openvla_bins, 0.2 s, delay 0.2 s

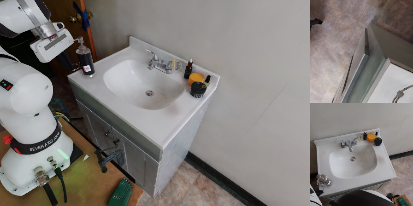R -413 -170 791, 26 72 64, 22 -69 69, 4. Camera 534, 6 -69 -72

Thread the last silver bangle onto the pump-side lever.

126 124 128 127 127 126 0
